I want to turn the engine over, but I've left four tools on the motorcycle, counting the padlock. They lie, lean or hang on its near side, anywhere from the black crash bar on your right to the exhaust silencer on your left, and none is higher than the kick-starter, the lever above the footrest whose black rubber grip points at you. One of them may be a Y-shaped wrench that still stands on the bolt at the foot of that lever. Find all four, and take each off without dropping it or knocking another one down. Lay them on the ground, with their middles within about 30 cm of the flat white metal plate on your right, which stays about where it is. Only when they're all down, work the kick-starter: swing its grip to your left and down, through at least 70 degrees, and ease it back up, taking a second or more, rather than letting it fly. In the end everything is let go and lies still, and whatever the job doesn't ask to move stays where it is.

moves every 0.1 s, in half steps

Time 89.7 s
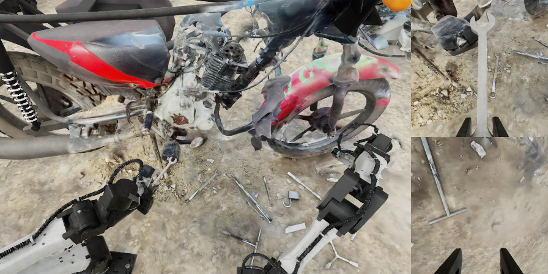C550 R663687360548585521569448551035 L466668337542554573584508446020

L558512496506510497490
L564512496506512497490
L579518488506518497490
L564512494506512497490
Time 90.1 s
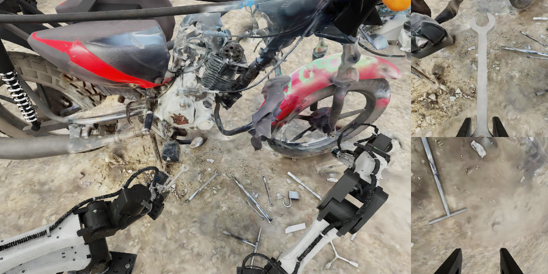C550 R663688359548585521569448551035 L475673334548556568578509438020

L564516494506512497490
L570514493506514495490
L583520490506520495490
L566516494506516497490
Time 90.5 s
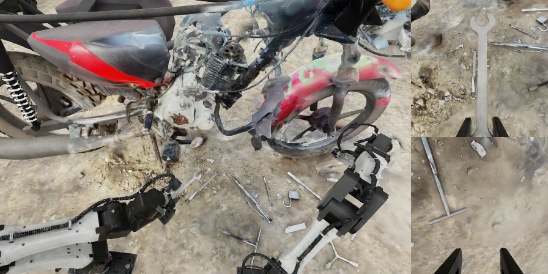C550 R663688359548585521569449551035 L484679332551558563572511432020

L569516491504518496490
L579516486504524496490
L595528481502528498490
L577518483504524498490
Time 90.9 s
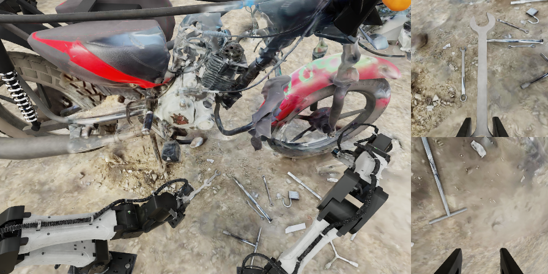C550 R663688359548585521569449551035 L492687330554561557566511426020

L581512484503526494490
L589506485503528492490
L603518482503530494490
L589504483503526494490
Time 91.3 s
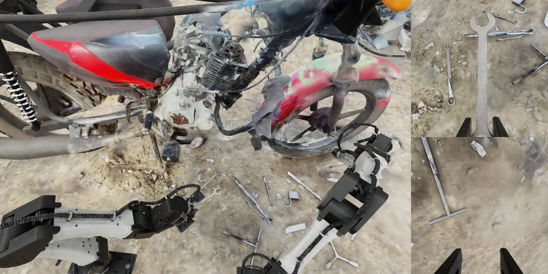C550 R663688359548585521569449551035 L499694329557565551559511420020

L595496485505526489490
L601494486505528487490
L611510483503532492490
L591506483503528494490
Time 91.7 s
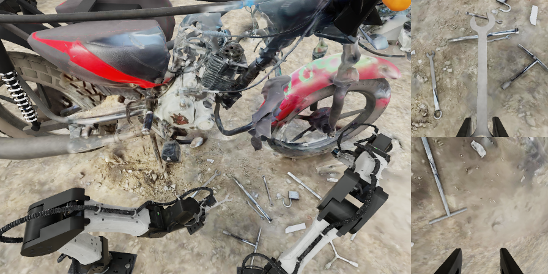C550 R663688359548585521569449551035 L510700326561566543549510413020

L591508481501528492490
L596510479501530492490
L608522476501532494490
L588514478501528494490
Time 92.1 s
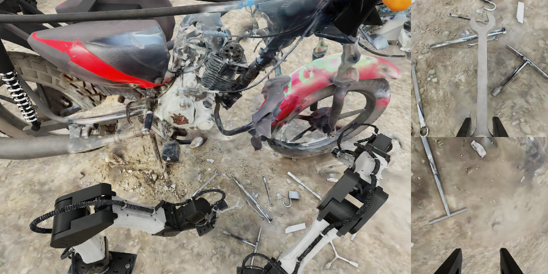C550 R663688359548585521569449551035 L520705325564568535540509409020

L586516476501528494490
L590518475501530494490
L604530472500532496490
L584524472500528496490
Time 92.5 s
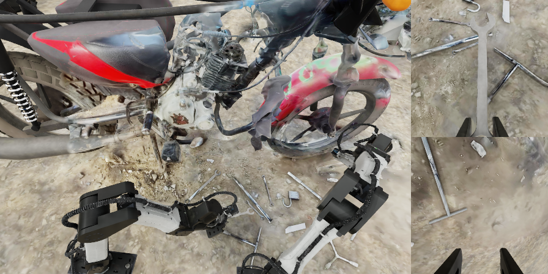C550 R663688359548585521569449551035 L529710323566569528532508405020

L582524470500528496490
L583528468500530496490
L597538465500534498490
L577532467500528498490
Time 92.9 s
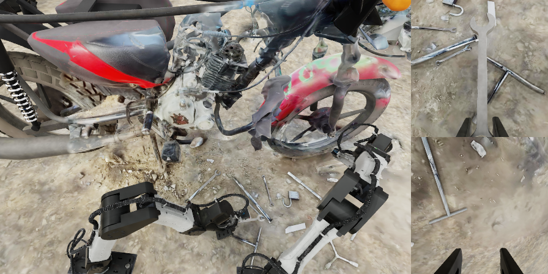C550 R663688359548585521569449551035 L540716320569570519521506402020

L573534463498530500490
L575540461498530502490
L586550456496534504490
L560550458497528506490
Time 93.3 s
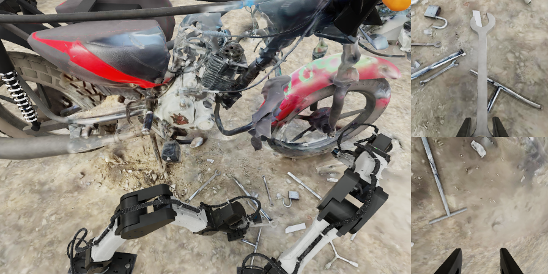C550 R663688359548585521569449551035 L552720318571569511511505401020

L552558451497530510490
L553562449497530510490
L571566445495534511490
L551558449495528511490
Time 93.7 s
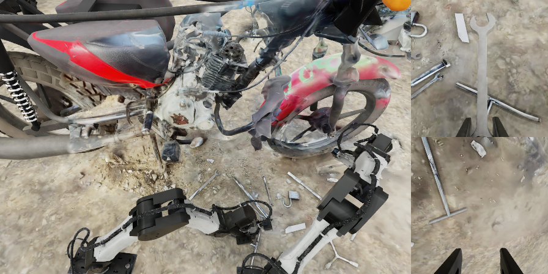C550 R663688359548585521569449551035 L562725314571570503500504400020

L545560445495530513490
L547562441495530513490
L557568440497532512490
L556574432495534515490
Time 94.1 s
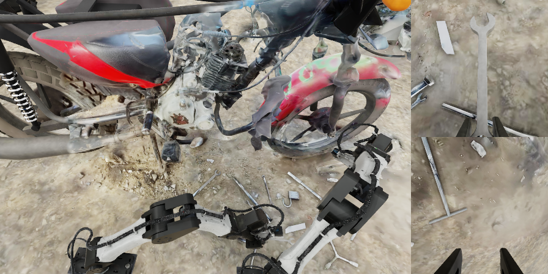C550 R663688359548585521569449551035 L572730310570571495490503401020

L551580429496536516490
L536572438496530516490
L525584445496526516490
L513592451496524516490
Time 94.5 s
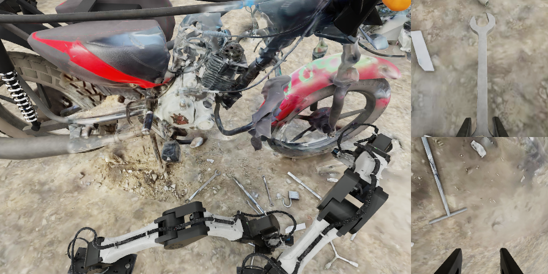C550 R663688359548585521569449551035 L581737304567573488480502402020

L514596452495522515490
L500582458495518513490
L492574461497516512490
L492564463497514508490
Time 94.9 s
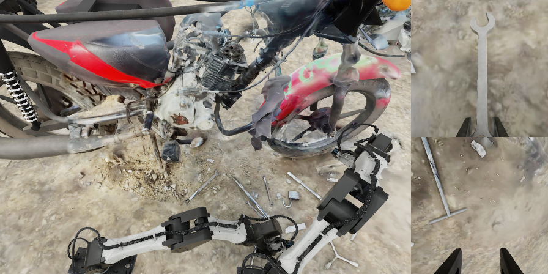C550 R663688359548585521569449551035 L583746302564575485476501403020

L501558468497512506490
L499558468497512506490
L497558468497512506490
L491552467497512506490
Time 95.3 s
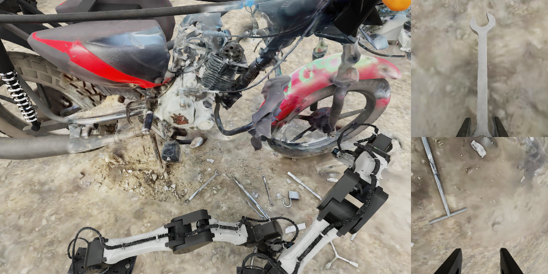C550 R663688359548585521569449551035 L584749302564575485476501403020

L491550467497512506490
L491550467497512506490
L491550469497512506490
L489550469497510506490
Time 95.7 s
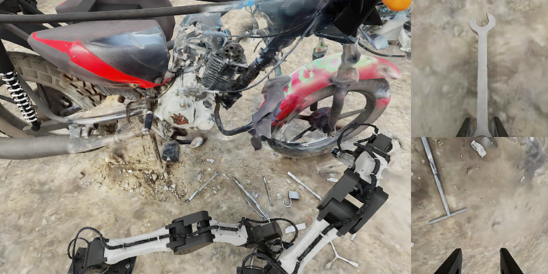C550 R663688359548585521569449551035 L585752302564575484476501403020

L487546469497510506490
L489540469499510506490
L491536469499510506490
L491534471499510506490
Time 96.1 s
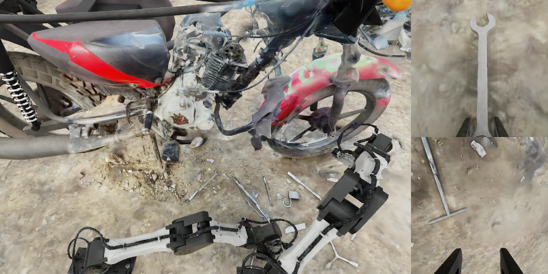C550 R663687359548585521569448551035 L585753302564575484475500403020

L491534471499510506490
L489536473499510506490
L487538473499510506490
L487538473499510506490
L487538473497510506490
L487538473499510506490
L487538473499510506490
L487540473497510506490
L487538473499510506490
L487538473499510506490
L487538473499510506490
L487538473497510506490
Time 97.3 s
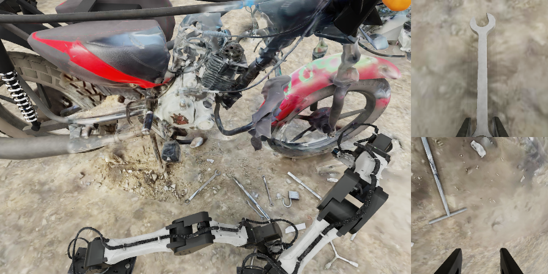C550 R663687359548585521569448551035 L585753301564575484475501403020

L487538473497510506490
L488534475497508506490
L490526477499508506490
L494518480498508504490
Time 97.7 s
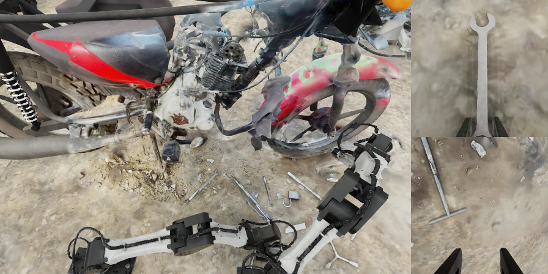C550 R663687359548585521569448551035 L584755301563576483474500403020

L494518480498508504490
L494518480498508502490
L492522481498506504490
L492522481498506504490
L492522481498506504490
L492526481498506504490
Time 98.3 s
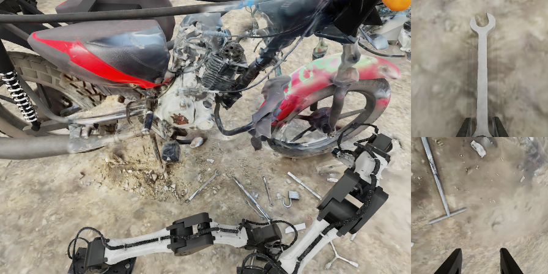C550 R663687359548585521569448551035 L584755300563576483474500404020

L490532481496506504490
L490534483498506504490
L493530487498506504490
L497524488
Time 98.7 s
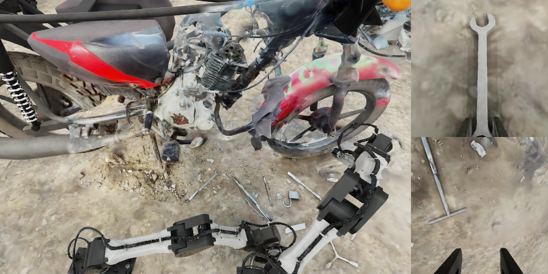C550 R663687359548585521569448551035 L584758300562577482473500404020

L499518488
L495518488
L493518489
L493516489498504502525
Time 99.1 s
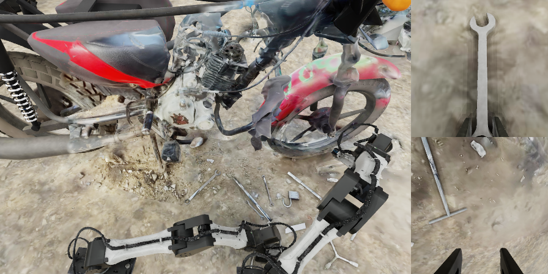C550 R663687359548585521569448551035 L584758300562576482473500404021

L493516489498504502525
L493516489498504502521
L493516489
L493516489
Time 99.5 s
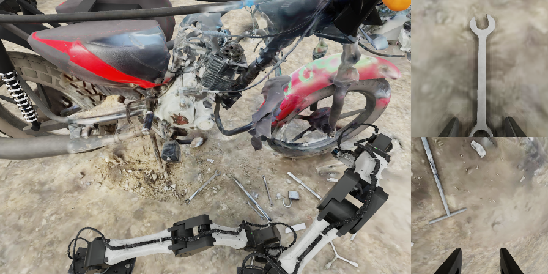C550 R663687359548585521569448551035 L584758300562576482473500404044

L493516489
L489494491
L484470496
L474428502498500502500
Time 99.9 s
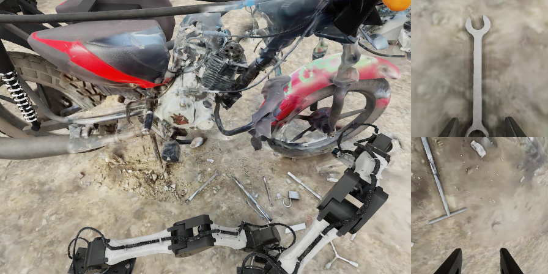C550 R663687359548585521569448551035 L583758298562576481471499404044

L465388507
L460354528500490498500
L487362531501490490500
L486354544504486484500
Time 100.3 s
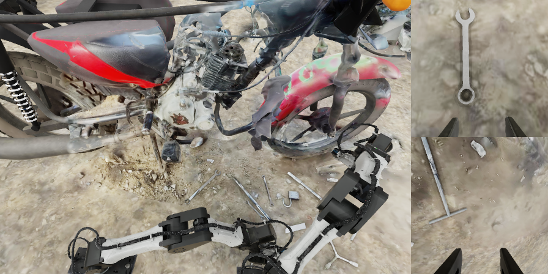C550 R663687359548585521569448551035 L574747297558579480471497404044

L473364571506476479500
L438374592506466483500
L434364607508458477500
L472380589510464475500
